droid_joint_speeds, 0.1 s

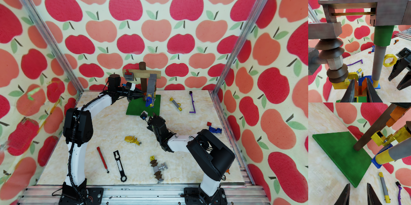R joints 42 103 45 39 24 -32, 399 -45 124, 92 26 -30, 39 -69 61, 28. L joints -15 133 109 2 80 42, 480 11 238, -9 -99 -6, -92 11 -37, 19. Camera -59 -56 798, 65 0 -76, 0 -100 0

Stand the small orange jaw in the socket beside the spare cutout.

[0.00, 0.00, 0.00, 0.00, 0.00, 0.00, 0.71, 0.01, -0.02, -0.01, -0.03, 0.00, 0.04, 1.00]
